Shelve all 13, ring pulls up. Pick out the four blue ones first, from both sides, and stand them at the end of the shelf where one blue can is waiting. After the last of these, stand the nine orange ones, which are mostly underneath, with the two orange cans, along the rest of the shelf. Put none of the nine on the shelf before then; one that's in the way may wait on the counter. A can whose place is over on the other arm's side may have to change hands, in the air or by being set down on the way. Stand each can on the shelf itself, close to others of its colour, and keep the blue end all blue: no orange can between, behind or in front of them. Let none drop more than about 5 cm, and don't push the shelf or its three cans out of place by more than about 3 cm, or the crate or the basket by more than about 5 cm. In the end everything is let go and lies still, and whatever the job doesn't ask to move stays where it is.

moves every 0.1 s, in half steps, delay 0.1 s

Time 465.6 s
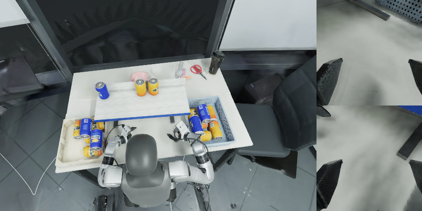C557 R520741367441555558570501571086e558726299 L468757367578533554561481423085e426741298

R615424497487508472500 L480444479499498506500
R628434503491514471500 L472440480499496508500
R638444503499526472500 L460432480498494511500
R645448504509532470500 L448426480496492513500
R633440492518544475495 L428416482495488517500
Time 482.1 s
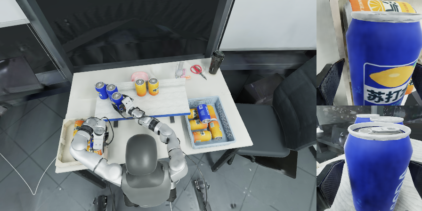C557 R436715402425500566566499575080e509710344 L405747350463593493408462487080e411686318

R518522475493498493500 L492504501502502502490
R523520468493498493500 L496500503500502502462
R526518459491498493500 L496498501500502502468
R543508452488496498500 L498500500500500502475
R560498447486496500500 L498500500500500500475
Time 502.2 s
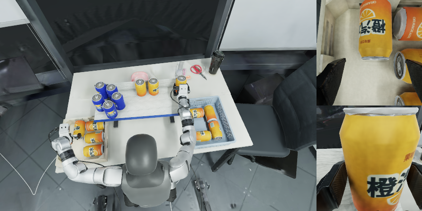C557 R532716433499505600600500501066e536715340 L371745358493579561599499513077e403709298

R491464506512498500490
R486458502514496500490
R484458503514496500490
R484458503512496500490
R484460503512496500490
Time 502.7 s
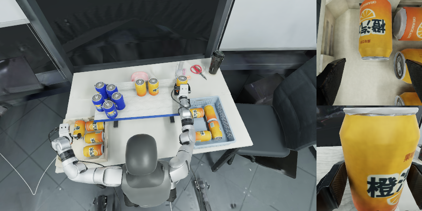C557 R533716434500504600600500500066e536715340 L371745358493579561599499513077e403709298

R488466502510496500490
R492476501508498499490
R496488501
R498494500
hold
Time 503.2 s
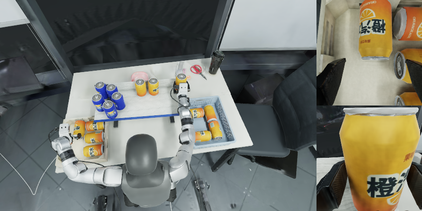C557 R531712434498500600600499502066e535714341 L371745358493579561599499513077e404709299

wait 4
R499518496 L495500507
R499536492498500500490 L490500514
R499544492 L488506536500496500500
R501544496 L490516552
R502526498500500500515 L500548547
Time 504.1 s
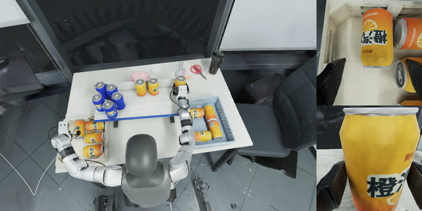C557 R530717433498500600600500502066e535716340 L369743365492576564599498514077e405709304

R506518499498500500515 L503580528490502500500
R507514493496500501513 L502576512490502502500
R508530488490502500500 L499554506494502503500
R507530483490502500500 L498536498
R509530480490502502500 L503526504
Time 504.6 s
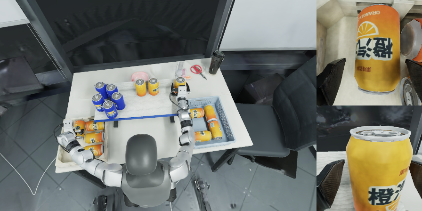C557 R529715432496496600600499504080e537718338 L369756368492579561599499515077e409710314

R510526472490502502500 L503518508
R509524466490502502500 L505518507
R507520458490504502500 L505516503
R507518454490506502500 L504516501
R505514446488520504500 L503512506
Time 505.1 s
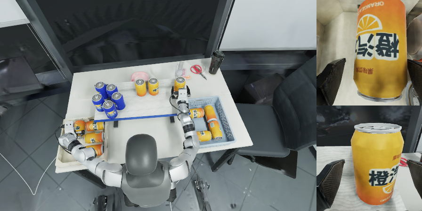C557 R530714425498496600600499502080e541722334 L369758369492578562599499515077e410710317

R505510442487534504500 L503512506
R501504447485546507500 L503508506498504500462
R501504455485554507500 L505506503498504500462
R508508460483562509500 L503502504498504500474
R514504463483568509500 L503502506498504500474
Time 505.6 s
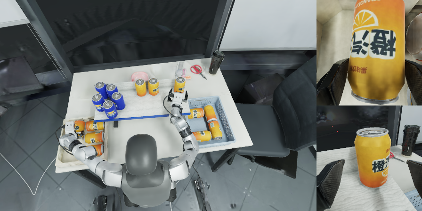C557 R528709415529501596596506471080e538724334 L369760369492578562599499515067e411709318

R528508461482574511500 L503502506498502500474
R539510457480580515500 L503502506
R559518450479582522500e420488521 L503502506
R566520446480580526500e421486515 L503502504
R578526442479572530500 L503502504
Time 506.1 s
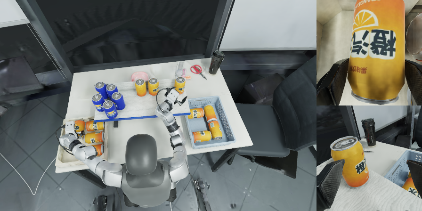C557 R533705406572516567565519426080e521720340 L369759369491578562599500514067e411709318

R580526442479564532500 L503502504
R581534438476556536500 L502502502
R583538436474550539500
R580546434471542543500
R576550433471536547500
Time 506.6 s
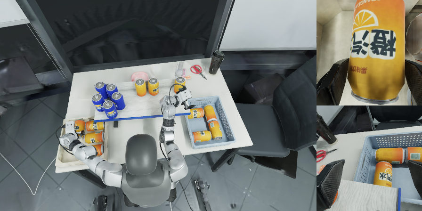C557 R550708393582548531520526405080e510712343 L369759369491578561599500514067e411709318

R568554432470528554500
R564560433467520556500
R556566434465510561500
R548572435464500561500
R529580440462488563500
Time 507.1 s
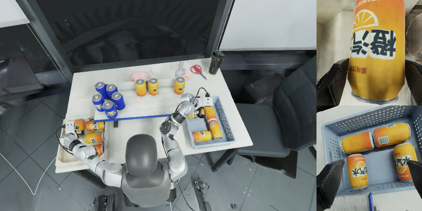C557 R564717378553584507491514401080e514698346 L369759369491578561599500514067e411709318

R519584444462478563500
R498592450464468563500
R484596452465460561500
R467596463473460545500
R464592469481462530500
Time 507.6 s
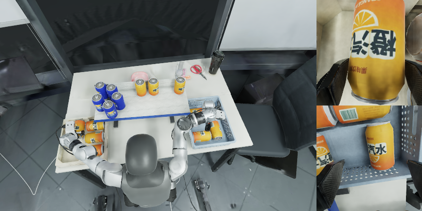C557 R565736366506600492501492400080e528690345 L369760369491578561599500514067e411709318

R481574483488472512500
R504552487494482501500
R512524498497488496500e510508498
R510510500497488494500e504498499
R510502496495490493500
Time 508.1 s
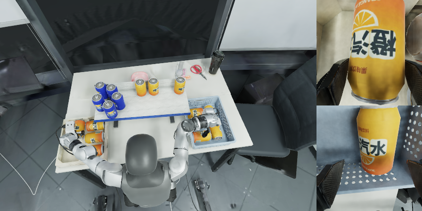C557 R561746364498599489511489401080e531695345 L369760369491578561599500514067e411709318

R510504496495490493500
R510500498497492492500
R508500499497490492500
R510500498497492492500
R504500499497494496500
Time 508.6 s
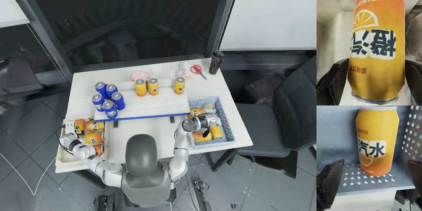C557 R562746363501599488513488402080e531694345 L369760369491578561599500514067e411709318

hold
hold
hold
hold
R499512496 L497490496
R499524494 L495480493502500502490
